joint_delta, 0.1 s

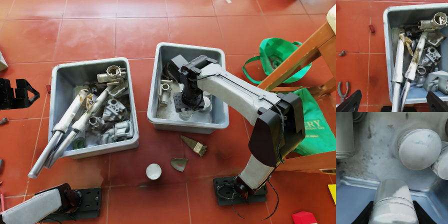R joints 32 111 89 -71 -1 28, 296 -124 99, -7 -1 -100, 6 -100 1, 56. L joints 14 77 97 -85 7 10, 272 357 310, 43 -1 -90, 3 -100 2, 95. Camera 40 -2 719, 38 -7 -92, -8 -100 5

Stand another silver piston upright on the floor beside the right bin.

R500497500501501496460
